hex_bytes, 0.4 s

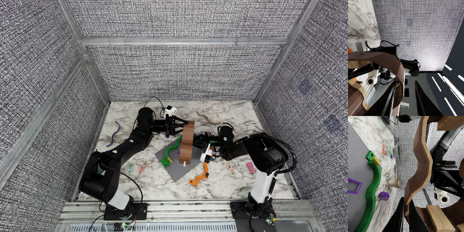R 88 731 425, -100 3 -3, -3 -100 -1, 8. L 50 583 426, 100 0 0, 0 -100 -1, 37. Camera 880, 0 77 64, 100 0 0

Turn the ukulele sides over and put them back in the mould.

7F98008068037F8801FFF80B7FE8067F77ED80EFFF
